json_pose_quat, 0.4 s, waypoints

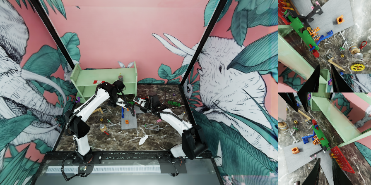R 348 -60 183, 50 66 -56, 87 -41 28, 25. L 334 118 200, 19 4 -98, -92 36 -16, 25. Camera -106 -46 891, 63 -2 -77, -1 -100 2
{"right": {"position": [0.348, -0.060, 0.183], "rotation": [0.135, -0.710, -0.526, -0.449], "gripper": 0.025}, "left": {"position": [0.334, 0.118, 0.200], "rotation": [0.091, -0.565, 0.819, -0.036], "gripper": 0.025}}

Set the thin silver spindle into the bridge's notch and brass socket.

{"right": {"position": [0.348, -0.060, 0.182], "rotation": [0.136, -0.711, -0.526, -0.447], "gripper": 0.026}, "left": {"position": [0.301, 0.139, 0.151], "rotation": [0.080, -0.498, 0.863, 0.023]}}
